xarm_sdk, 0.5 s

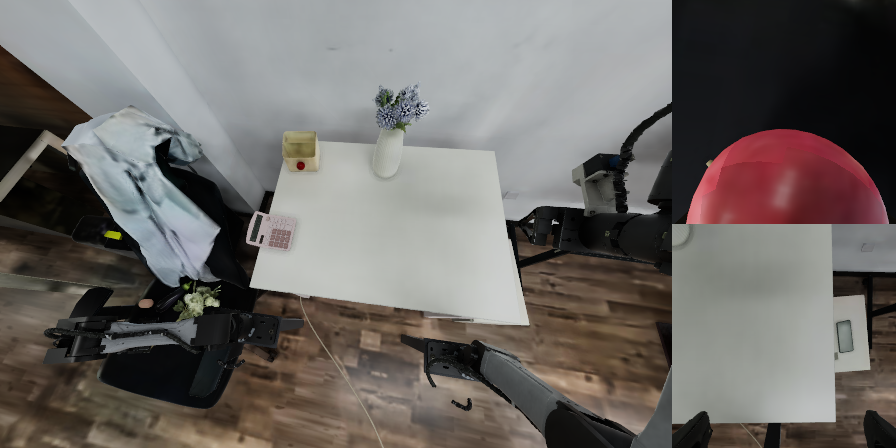R 267 -351 322, 46 -1 -89, 0 -100 0, 93. L -105 815 -244, -11 46 -88, 98 17 -4, 80. Camera 60 -5 741, 37 11 -92, 13 -99 -7
right.set_servo_cartesian([266.8, -350.9, 322.0, 179.7, -27.5, -0.1])
right.set_gripper_position(844)
left.set_servo_cartesian([-104.7, 814.6, -243.9, -177.6, -28.2, 98.7])
left.set_gripper_position(732)

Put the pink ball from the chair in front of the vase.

right.set_servo_cartesian([266.7, -351.0, 321.9, 179.7, -27.5, 0.0])
right.set_gripper_position(850)
left.set_servo_cartesian([-28.2, 730.7, -124.4, -166.3, -19.5, 78.5])
left.set_gripper_position(357)
